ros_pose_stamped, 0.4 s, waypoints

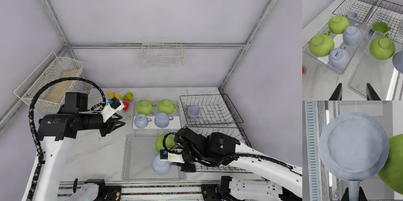R 97 -54 188, 1 40 -92, 100 -3 0, 11. L 232 180 320, 38 -71 -60, -88 -47 0, 30. Camera -55 59 796, 64 -1 -76, -1 -100 1
right_pose: {position: {x: 0.0971, y: -0.0540, z: 0.1876}, orientation: {x: -0.702, y: -0.682, z: -0.145, w: 0.143}}
right_gripper: {position: 0.0105}
left_pose: {position: {x: 0.2323, y: 0.1803, z: 0.3205}, orientation: {x: 0.768, y: -0.458, z: 0.383, w: 0.231}}
left_gripper: {position: 0.0300}

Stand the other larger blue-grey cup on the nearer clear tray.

right_pose: {position: {x: 0.0923, y: -0.0487, z: 0.1958}, orientation: {x: -0.694, y: -0.684, z: -0.159, w: 0.162}}
right_gripper: {position: 0.0000}
left_pose: {position: {x: 0.2325, y: 0.1804, z: 0.3206}, orientation: {x: 0.768, y: -0.458, z: 0.383, w: 0.231}}
left_gripper: {position: 0.0299}
